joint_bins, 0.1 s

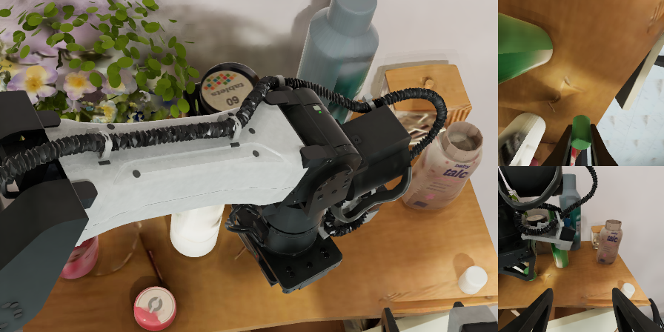R joints 44 92 3 80 21 3, 272 -126 118, 91 39 -14, 39 -92 0, 65. L joints -44 124 98 -63 -1 -2, 307 19 58, 3 -2 -100, -67 -74 -1, 20. Camera -9 13 759, 51 9 -85, 29 -95 8

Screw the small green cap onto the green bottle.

134 142 145 125 139 128 176 129 123 135 120 128 92 13
